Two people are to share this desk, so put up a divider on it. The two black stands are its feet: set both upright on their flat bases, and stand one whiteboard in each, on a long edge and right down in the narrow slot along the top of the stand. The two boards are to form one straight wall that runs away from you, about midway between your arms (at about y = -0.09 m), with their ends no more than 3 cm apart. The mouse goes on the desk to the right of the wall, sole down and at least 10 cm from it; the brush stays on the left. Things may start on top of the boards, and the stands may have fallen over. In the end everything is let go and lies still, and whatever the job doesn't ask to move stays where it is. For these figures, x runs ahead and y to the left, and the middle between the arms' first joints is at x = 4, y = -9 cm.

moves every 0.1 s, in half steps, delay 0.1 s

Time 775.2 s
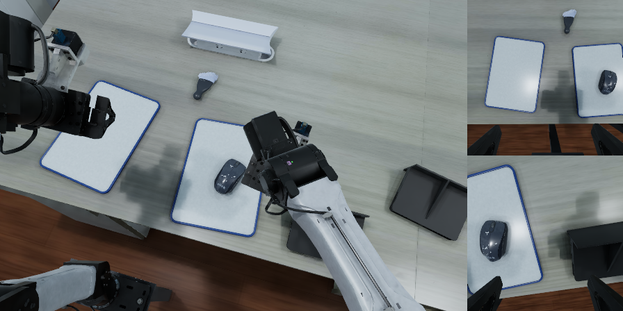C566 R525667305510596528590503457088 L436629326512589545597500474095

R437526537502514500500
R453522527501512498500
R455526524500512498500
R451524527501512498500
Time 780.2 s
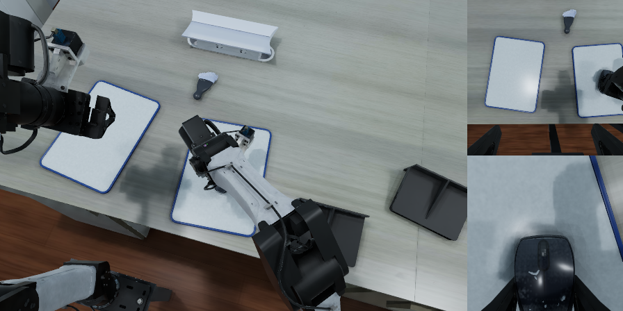C566 R498698320513596524583502444054 L436629326512589545597500474095

R507476496
R507452496
R508430498
R502432500
R495440503
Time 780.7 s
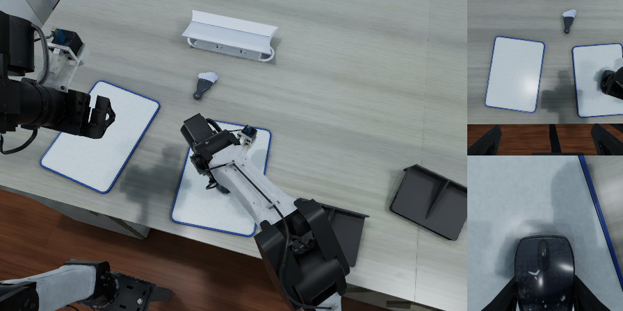C566 R500696320515597521582500443054 L436629326512589545597500474095

R494452501
R492454502
R491454504505500505490
R489454507507500504490
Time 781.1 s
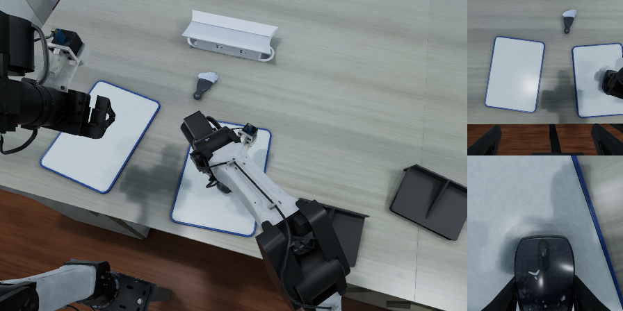C566 R501695319516597520583498444054 L436629326512589545597500474095

R489458507508500506490
R493468504505500505490
R496482501
R496496501
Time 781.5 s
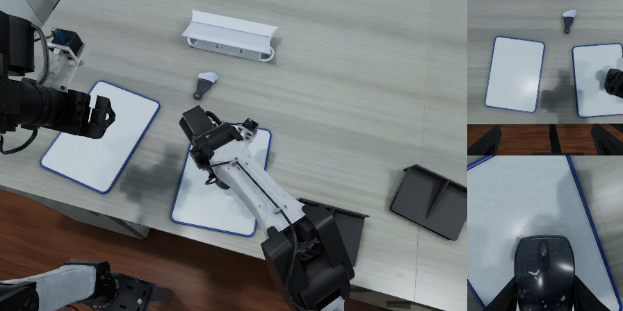C566 R500689321514596523583502444054 L436629326512589545597500474095

R498504499
R500506498
R498506500
R498506500
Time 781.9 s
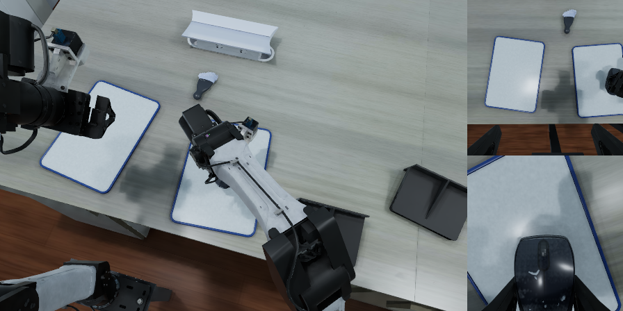C566 R500689320513596523583502444054 L436629326512589545597500474095

R498506500
R498506500
R498506500
R500504500
R500504502
R500504502
R500504500
R500504500
R500506500
R500504500
R500504500
R529506507
R559506514
R565506512
R579502511
R577488511
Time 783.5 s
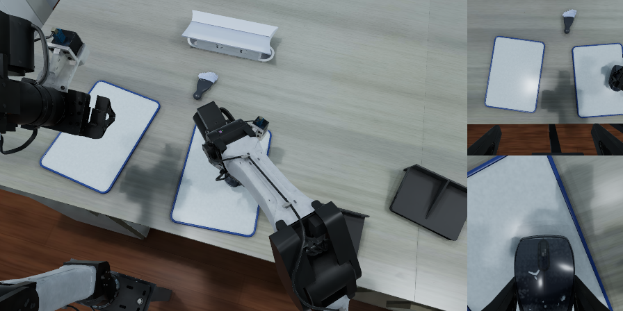C566 R509692322515597519581499441054 L436629326512589545597500474095

R580480514506494500490
R559476514507494502490
R564480515506494500490
R566484514506492500490
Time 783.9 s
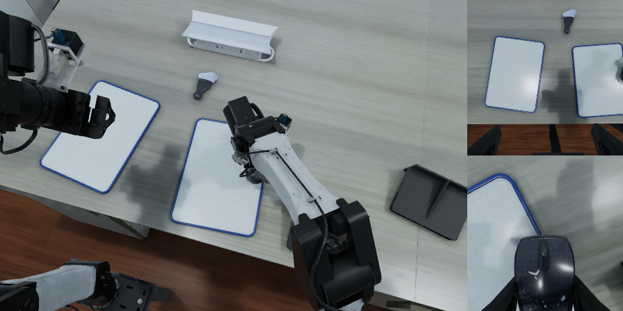C566 R521692325515597520580500440054 L436629326512589545597500474095

R579488511504492501490
R565484510504494501490
R566482514506494500490
R566482514506492500490
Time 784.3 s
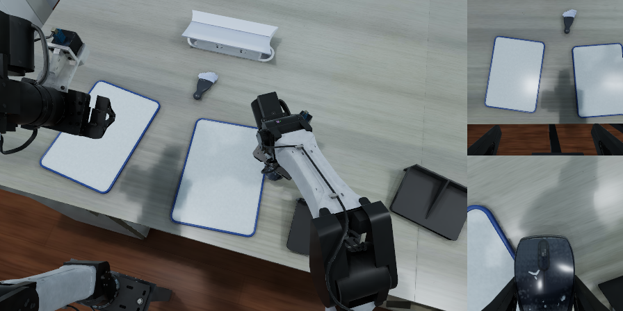C566 R533693327516597520580499440054 L436629326512589545597500474095

R574482514504492501490
R560482509504492501490
R565482512506494500490
R566482514506492500490
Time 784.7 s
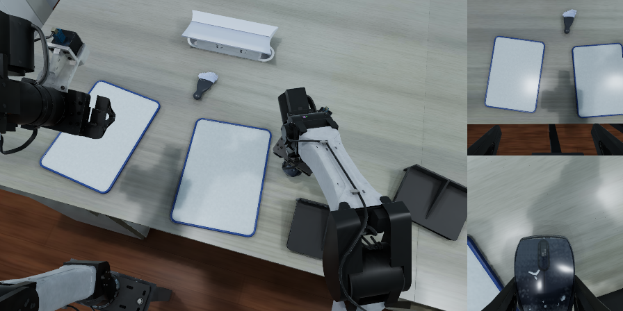C566 R544693330516597519580499440054 L436629326512589545597500474095

R574484516506492500490
R561484511504494501490
R564484515506494500490
R565484520506492500490
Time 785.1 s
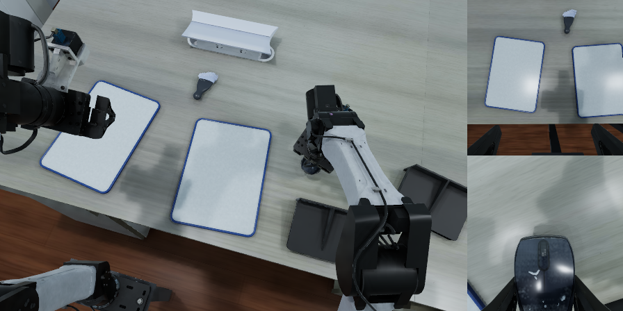C566 R556693331515597519580499440054 L436629326512589545597500474095

R573484527506492500490
R560486526506492500490
R564496523504494499490
R565508518500492500490
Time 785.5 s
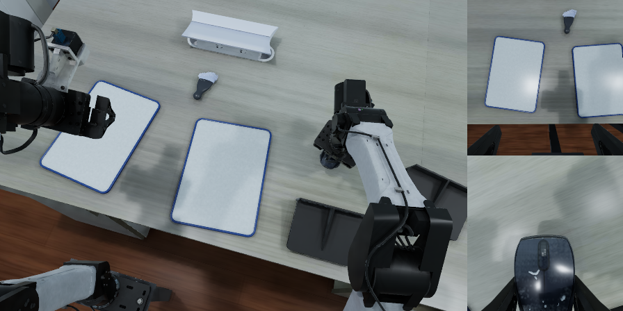C566 R567690334515596522580501440054 L436629326512589545597500474095

R574510522498492500490
R558506518500494500490
R564504515
R563504513498494500490
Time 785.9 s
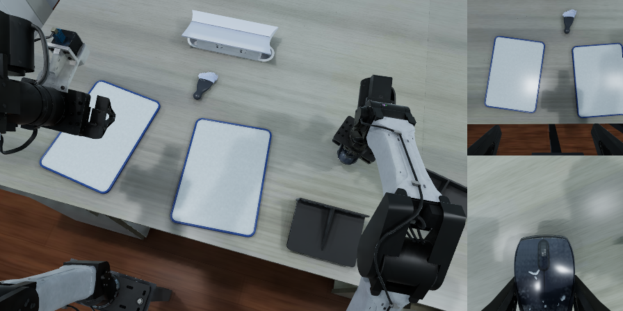C566 R579691336516596523580501440054 L436629326512589545597500474095

R567504518498492500490
R566516516498494500490
R560526507496494501490
R534540504496494501490
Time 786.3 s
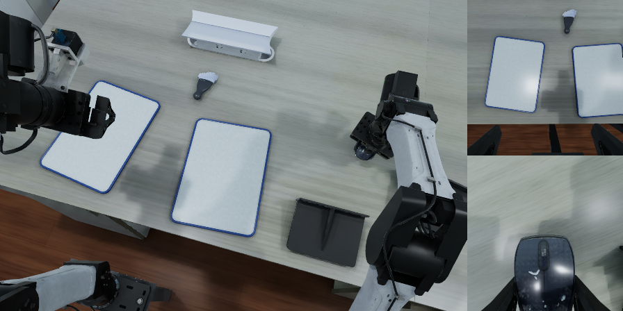C566 R590691340516596523580501440054 L436629326512589545597500474095

R511548503499492502490
R499544504500494502490
R497542505
R497540503
